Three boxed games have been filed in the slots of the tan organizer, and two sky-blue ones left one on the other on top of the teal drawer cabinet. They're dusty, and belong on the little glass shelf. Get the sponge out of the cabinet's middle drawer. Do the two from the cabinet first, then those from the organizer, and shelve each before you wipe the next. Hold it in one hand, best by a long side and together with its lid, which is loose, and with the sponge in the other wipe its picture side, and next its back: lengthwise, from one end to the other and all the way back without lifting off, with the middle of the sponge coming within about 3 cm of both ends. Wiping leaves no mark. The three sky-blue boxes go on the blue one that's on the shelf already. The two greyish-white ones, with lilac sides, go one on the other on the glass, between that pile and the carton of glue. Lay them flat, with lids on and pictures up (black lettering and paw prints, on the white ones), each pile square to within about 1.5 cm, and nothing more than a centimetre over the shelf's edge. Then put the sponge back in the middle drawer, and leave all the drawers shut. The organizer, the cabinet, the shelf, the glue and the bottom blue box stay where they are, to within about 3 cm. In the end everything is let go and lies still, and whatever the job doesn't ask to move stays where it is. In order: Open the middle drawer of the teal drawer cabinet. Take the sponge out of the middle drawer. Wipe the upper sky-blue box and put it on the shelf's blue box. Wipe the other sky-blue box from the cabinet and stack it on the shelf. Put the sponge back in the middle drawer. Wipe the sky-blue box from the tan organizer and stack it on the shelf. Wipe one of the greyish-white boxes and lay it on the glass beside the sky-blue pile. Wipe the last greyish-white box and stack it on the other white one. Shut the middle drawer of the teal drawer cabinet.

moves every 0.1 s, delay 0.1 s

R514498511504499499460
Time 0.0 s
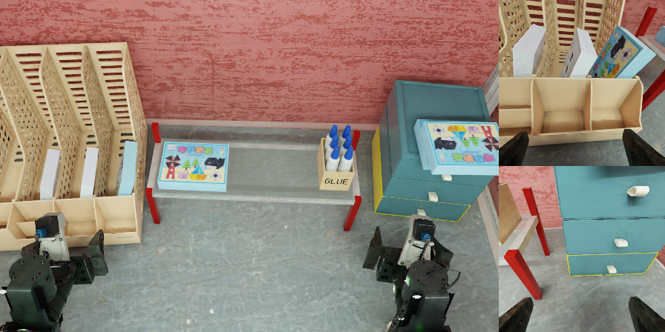C554 R579701357514528595599499486094 L421706357502534594600492501094

R528497521507498498460
R539496529510497498471
R539487534514495498491
R528479537516493497500
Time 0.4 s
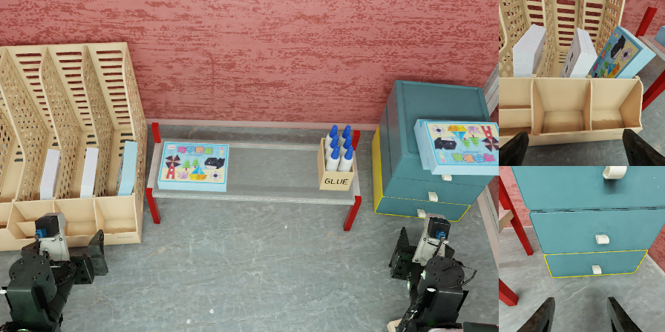C554 R589706361516528595599499484049 L421706357502534594600492501094

R521478538516493497500
R509484538512494497500
R503492536507496498500
R500495531504497499500
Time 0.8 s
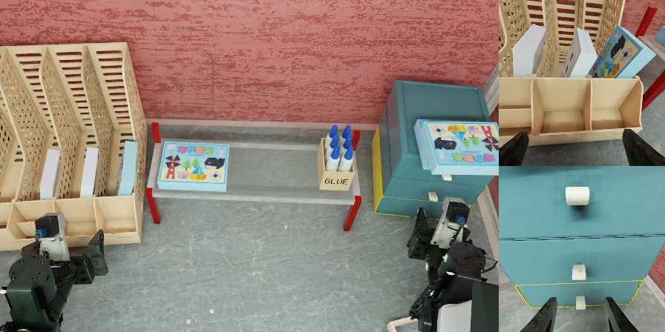C554 R597704372513519597599500487047 L421706357502534594600492501094

R500496527503499499500
R500499518
R499503510
R499505505499500500460
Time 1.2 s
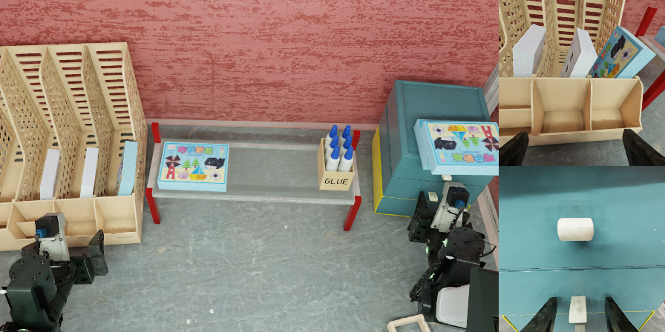C554 R598702379512515598599499488047 L421706357502534594600492501094

R499504504499500500460
R499503504500500500475
R500503504500500500486
R500503504500500500486
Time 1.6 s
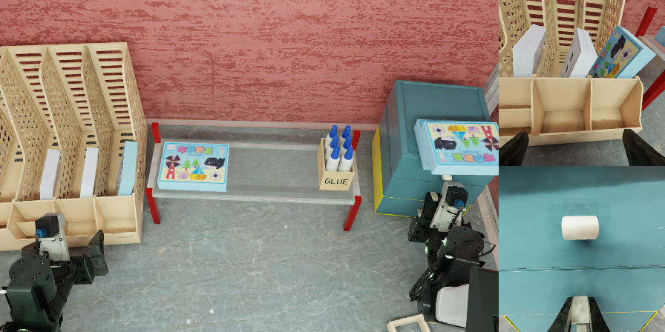C554 R598702379512515598599499488015 L421706357502534594600492501094

R500503504500500500486
R498499487499499500490
R497495469498498500490
R495496456496498500490
R493497452495498500490
R493497456495498500490
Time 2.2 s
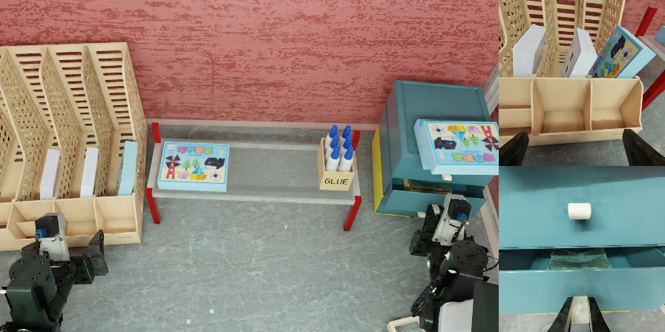C554 R597702370512518598599500488015 L421706357502534594600492501094

R493498457495498500490
R492498457495498500490
R492499457495498500490
R492499457495497500490
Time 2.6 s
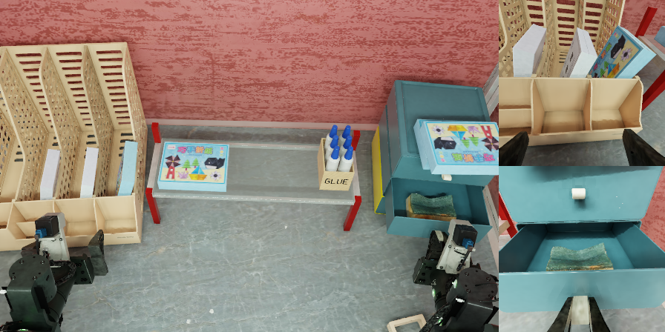C554 R595702355512524596599500488015 L421706357502534594600492501094

R492500457495497500490
R492501456494497500490
R492502457494497500490
R493501471496497500490
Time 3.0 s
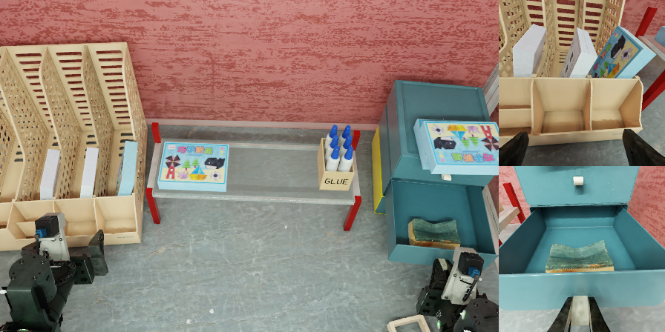C554 R594702341512529595599500488015 L421706357502534594600492501094

R495501486498497499490
R496501497499497499531
R496501500499497499531
R496500500500498499524
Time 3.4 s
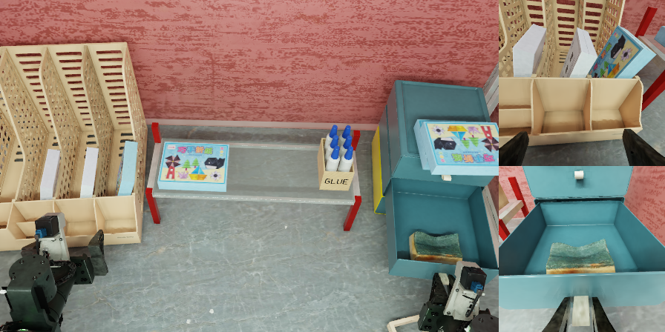C554 R593702335511531594599500488032 L421706357502534594600492501094

R498500500
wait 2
R500482495496499500500
R500466491493499500500
R499450492488499500528
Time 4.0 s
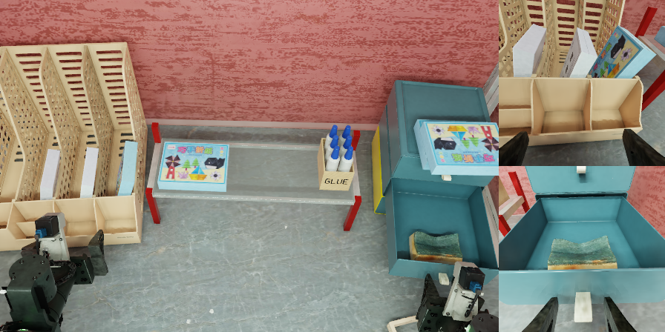C554 R593700335510533594599500489045 L421706357502534594600492501094

R499455491480500501528
R496481493470496500514
R494502494464492499500
R496515497464484490500
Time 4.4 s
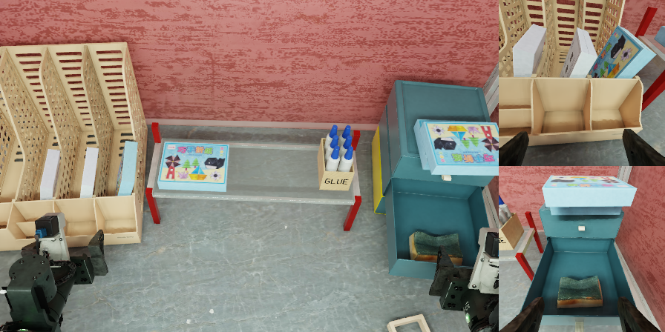C554 R593676337510537592599495491072 L421706357502534594600492501094

R498517499467476483500
R497516501472467478500
R497511502477461477500
R495505504483456478500
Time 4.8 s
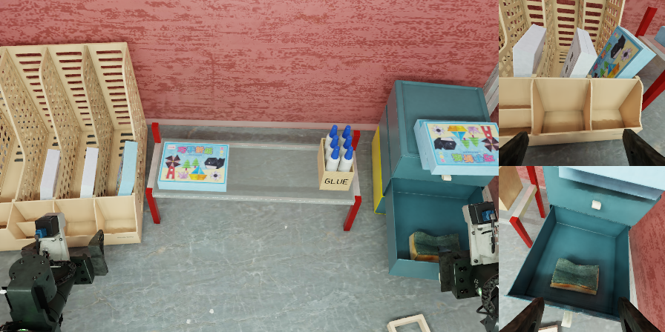C554 R595680340501565576597481515072 L421706357502534594600492501094

R494505505486454480500
R494506505489452483500
R493505504492451486500
R494506504494453491500
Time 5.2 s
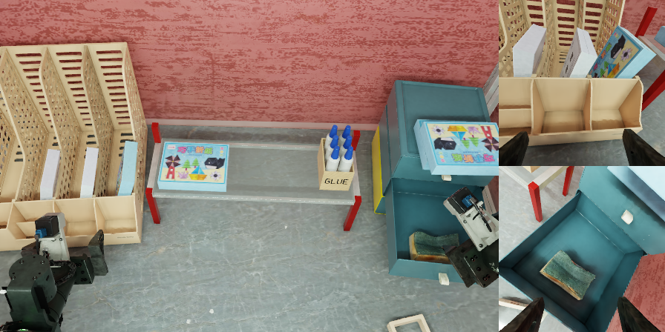C554 R597681346486577563576468556072 L421706357502534594600492501094

R493508502496455494500
R492511502495460497500
R491514501494465500500
R490517502490471502500
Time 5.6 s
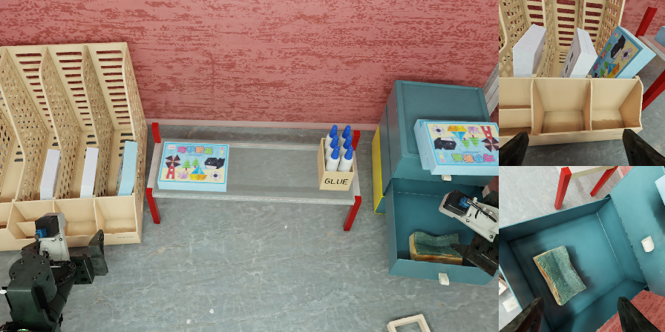C554 R599684351471581550545465582072 L421706357502534594600492501094

R491520502488477503500
R490514496489485504500
R490508490492491504500
R488500487494495504500
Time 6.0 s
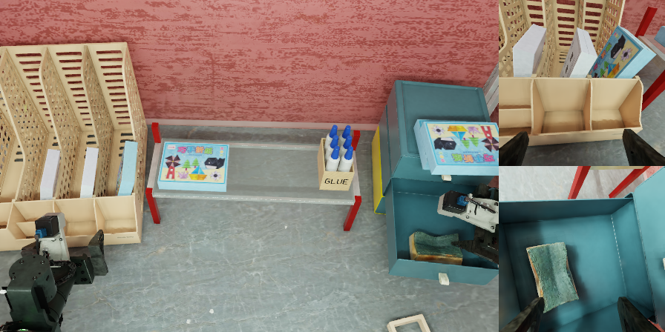C554 R600690356463585538527471592072 L421706357502534594600492501094

R490497490496497504500
R491497492496498504500
R492497493497498503500
R492497493497499503500
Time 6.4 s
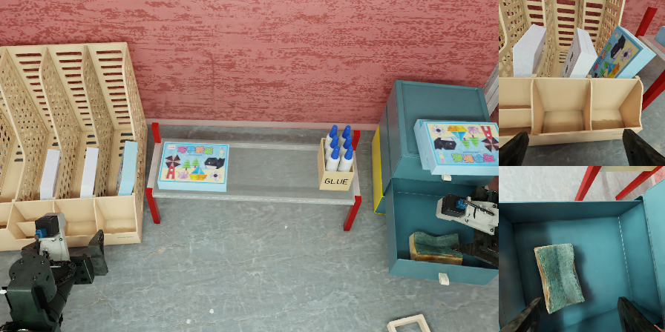C554 R599690354462585536525472593072 L421706357502534594600492501094

R492498493497499504500
R492498493497499504500
R492498493497499504500
R492498493497499504500
R492498493497499504500
R492497494497499503500
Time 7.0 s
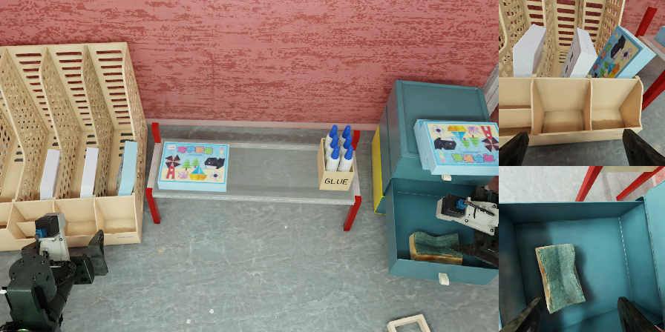C554 R599690354462585535525473593072 L421706357502534594600492501094

R494497496498499503500
R496497498
R497498499
R498499500
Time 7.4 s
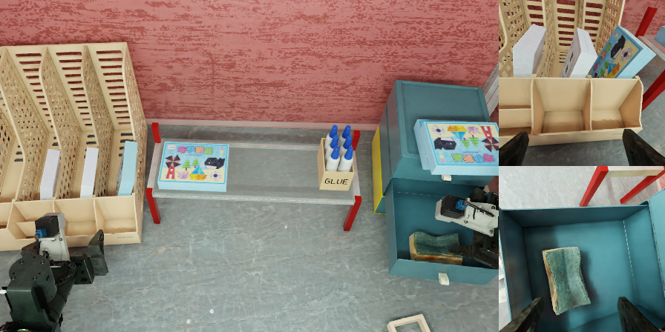C554 R598690353460585533524475594072 L421706357502534594600492501094

R498499500
R498499501
R498499501
hold
R498499501
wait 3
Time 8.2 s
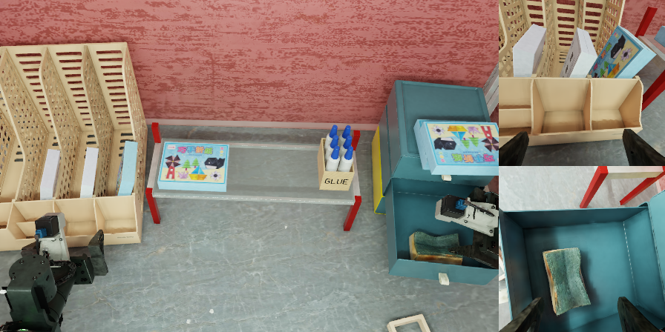C554 R597689353459585533524475594072 L421706357502534594600492501094

hold
hold
hold
R499512498495495500500
R498523497490491500500
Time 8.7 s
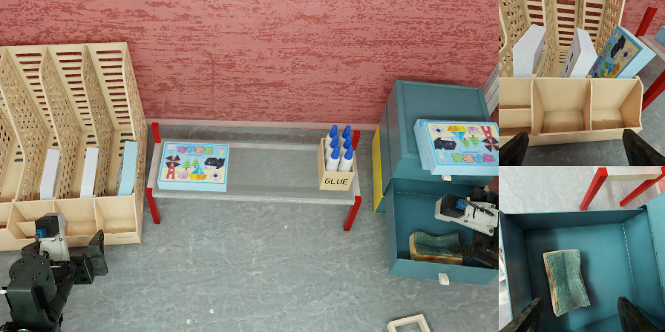C554 R597689353459585533524475594072 L421706357502534594600492501094

R497530497488489500500
R497532495487490500500
R499527494489492499500
R501522496490494498500
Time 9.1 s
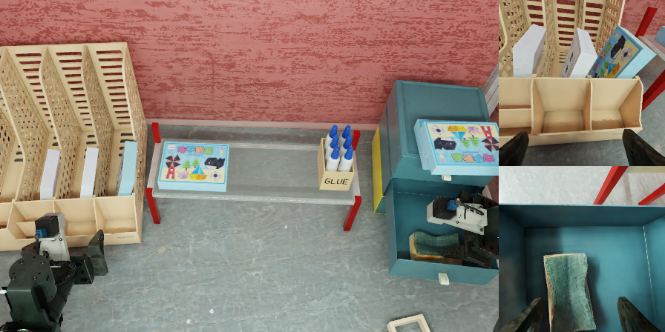C554 R595698354453586520516486598072 L421706357502534594600492501094

R502518497492495497500
R502517499493496497500
R501516499494497497500
R502516500494498497500
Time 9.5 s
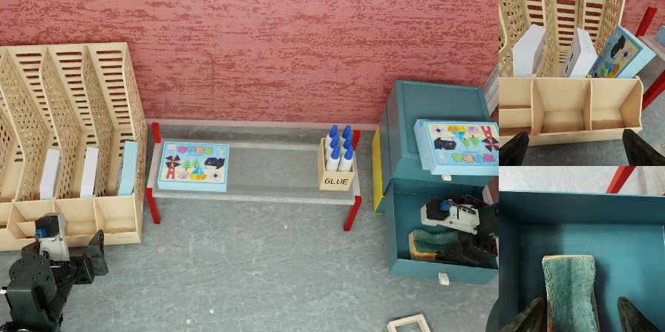C554 R594703355452587513512492599072 L421706357502534594600492501094

R502512499495498497460 L511483496501501497500
R503508497496499497460 L523467491501502494500
R503505496497499497460 L538457491502508485484
R503505495497499497460 L545458493501512478484
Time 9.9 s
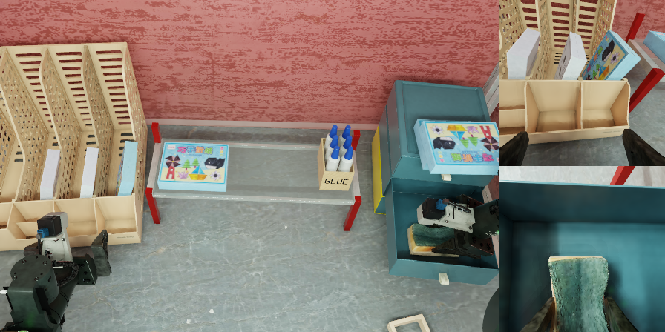C554 R594705356452587510510494599047 L426700355506532595599489497090

R503505495497499497460 L548473500497517469491
R503505495497499497460 L554482502495522462500
R503487496503503498490 L559481500492527458500
R503470497509506498490 L561476497491530455500
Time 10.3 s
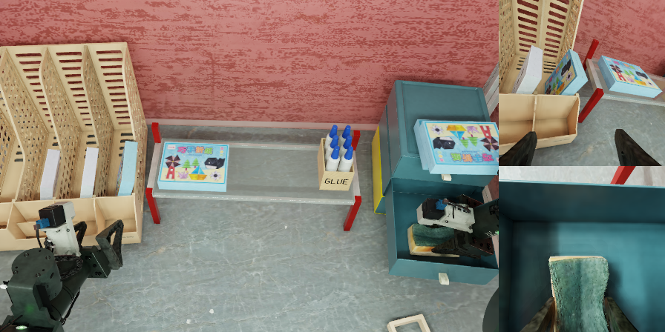C554 R594705356452587510510494599047 L439691355528528592591462484078

R502456494515509498490 L560467490490533455500
R500444494520511498490 L558463485488535456500
R495436494526512499490 L553464477485537460500
R491436496529512501490 L549464472483538463500
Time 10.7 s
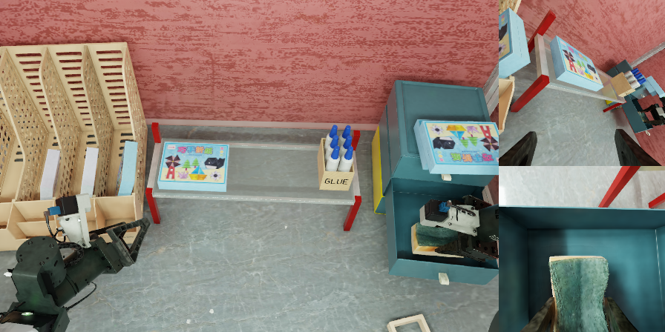C554 R593697353455587521515485598047 L455687353562520575560426470078

R471445501531505504490 L543467466479540468500
R455452509533497507490 L537469462477541472500
R438462512535487510490 L529474458474541477500
R424466514536479511490 L523480455471541482500
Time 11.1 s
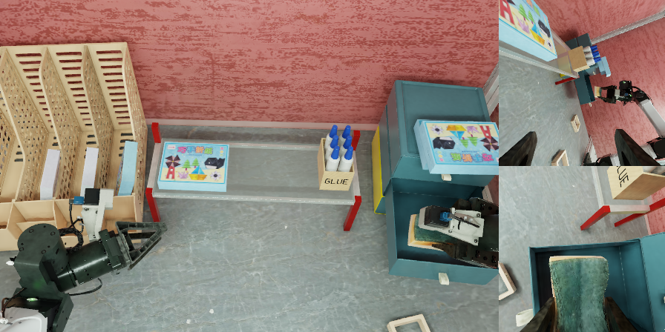C554 R584683350455579543519461590047 L468680344589509545522406475078

R420467505537474512490 L524483457475537488500
R420464496539471513490 L526484461480532491500
R423462489539470515490 L533487470486524494500
R425461486540470517490 L540490478490518496500
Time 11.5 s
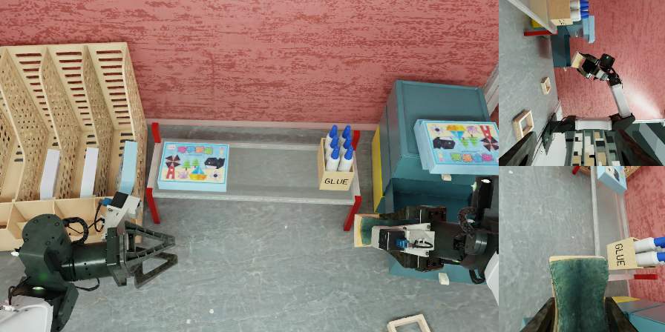C554 R558680348435560547501440580047 L475676333599503512503400496078

R428468491539469518490 L528491489495510498500
R430475495538469518490 L514492498498504499500
R433476498539470519490 L503493503
R435477498540469519490 L500494505
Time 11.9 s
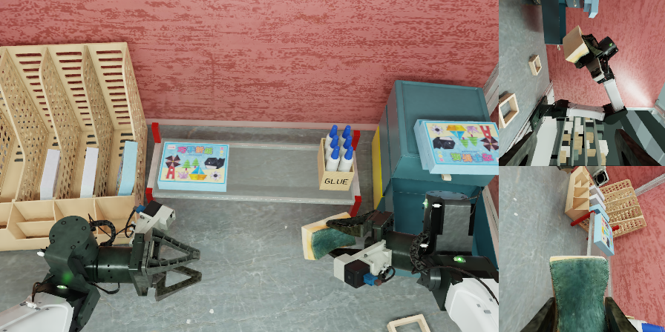C554 R534678344414536537490419558047 L484675327600501498501400503078

R441478485539470519490 L500494504
R446476472539470518490 L500495504
R452474467537475516490 L500495504
R455472471534479514490 L500495504
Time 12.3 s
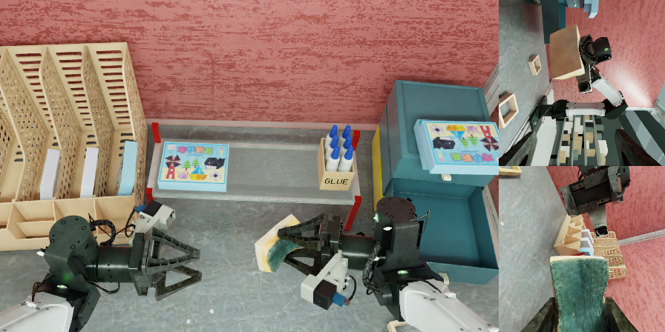C554 R514680339402515516491405531046 L484675327600501498501400503078

R458474481528487511490 L500495504
R460477489522492508490 L500495504
R475479496516497506490 L500495504
R489479504513501505490 L500496504
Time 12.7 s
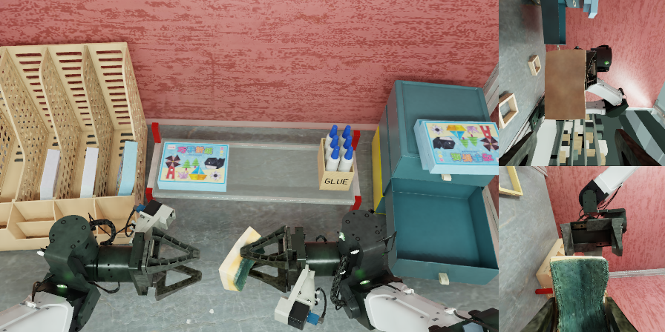C554 R499678332400505499495401511046 L484674328600501498501400503078

R500482506510504505490 L500497503
R503485507508504504490 L499499502
R503486506507503504490
R503488505506503503490
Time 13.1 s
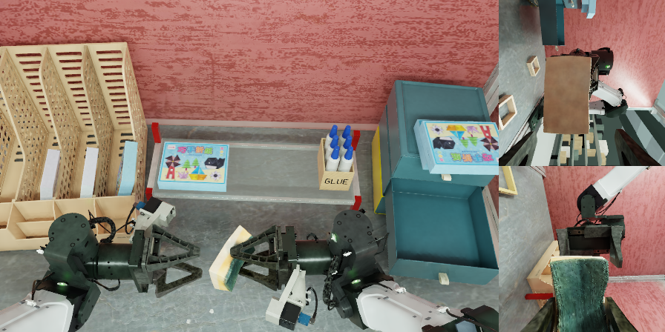C554 R496676331400504498496400506046 L484673328600501498501400502078

R503488505506503503490
R503489505506503503490
R503489505506503503490
R503489505506503503490
R503489505506503503490
R503489505506503503490
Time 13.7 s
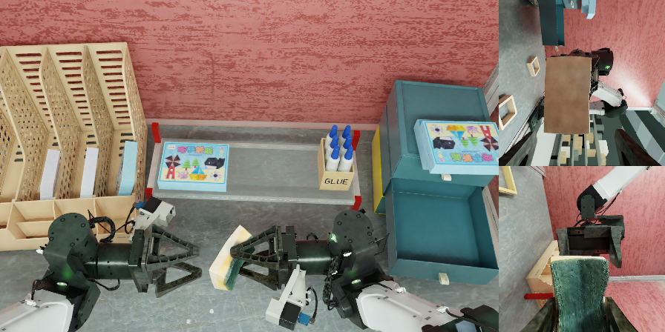C554 R496675331400503498496400506046 L484673328600501499501400502078

R503490505505503502490
R502492503503502502490
R501494502
R501494501
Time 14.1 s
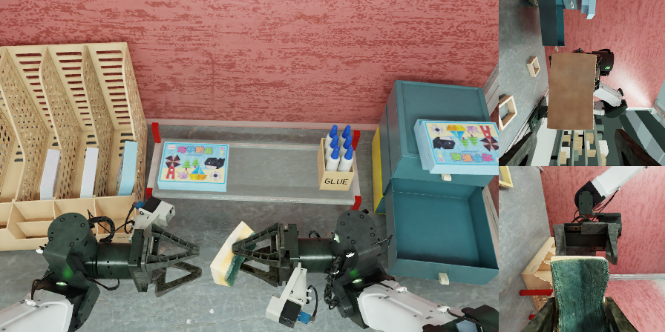C554 R497674333400502500498400502046 L484673328600501499501400502078

R501495500
R501496500
R501496500
R501496500
R501497500
R501496500
R501497500
R500497500
R500497500
R501495500501501500505 L510500503
